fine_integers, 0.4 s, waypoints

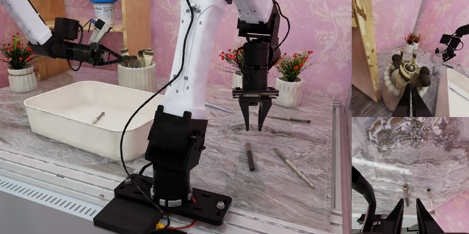R 299 -383 51, -20 -11 -97, 28 -96 5, 25. L 468 96 132, 42 -89 -16, -84 -45 30, 4. Camera -438 -509 378, 84 38 -39, 41 -91 0
29862,-38268,5122,30157,4312,-3225,2496,46800,9576,13174,17430,-7610,12148,374

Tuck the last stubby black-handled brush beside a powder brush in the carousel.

28024,-37909,4033,30264,4633,-4636,2538,46556,9615,11764,17805,-7334,11610,482
